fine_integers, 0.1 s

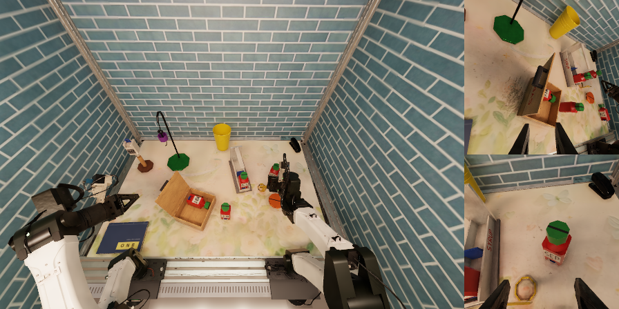R 357 -284 133, 86 2 -50, -4 -99 -10, 68. L 186 284 270, 70 -42 -57, -1 -81 58, 26. Camera -58 -60 801, 64 -1 -77, -1 -100 1
35717,-28360,13292,-26654,1212,-15285,6822,18573,28370,27026,23532,2970,9707,2641

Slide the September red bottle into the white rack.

36662,-29408,12887,-28454,5561,-15473,6826,18572,28351,27041,23530,2955,9712,2623
